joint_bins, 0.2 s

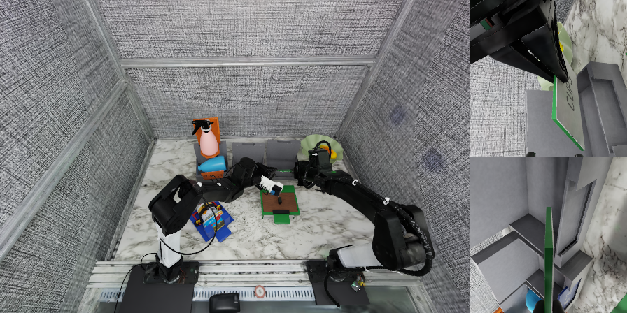R joints 12 79 50 -15 -10 101, 372 -197 149, 66 31 -69, -73 2 -69, 4. L joints -45 107 61 30 15 84, 350 -103 173, 47 -83 -28, -30 15 -94, 25. Camera -156 56 856, 66 1 -75, -1 -100 -2

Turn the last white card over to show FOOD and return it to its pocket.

122 119 101 172 116 126 0 128 128 128 127 128 127 68
